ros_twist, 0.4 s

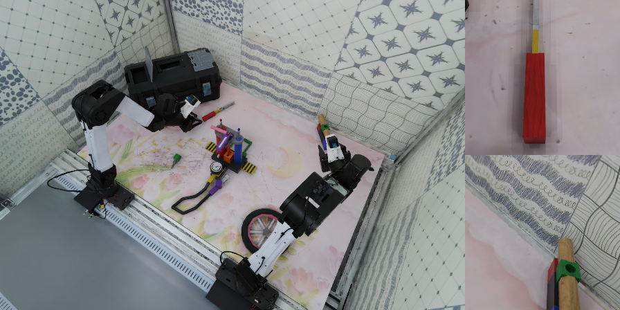R 544 -319 136, 76 62 -20, 65 -70 29, 49. L 449 223 39, 77 -30 -56, -37 -93 1, 37. Camera -131 -339 964, 46 30 -84, 54 -84 0

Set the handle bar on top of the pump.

right_twist: {linear: {x: 0.051, y: -0.050, z: -0.038}, angular: {x: 0.13, y: 0.25, z: -0.11}}
right_gripper: {position: 0.050}
left_twist: {linear: {x: -0.001, y: -0.001, z: 0.000}, angular: {x: -0.01, y: 0.00, z: -0.01}}
left_gripper: {position: 0.038}
